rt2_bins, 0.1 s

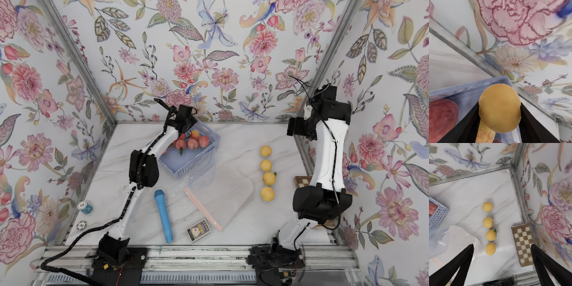R 372 -403 316, 46 -10 -88, -23 -97 0, 92. L 661 80 107, 80 -7 -60, 37 -72 58, 54. Camera -139 -56 880, 64 -1 -77, 0 -100 0

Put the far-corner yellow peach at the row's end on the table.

0 128 128 128 128 128 128 3 128 128 133 127 126 128 137
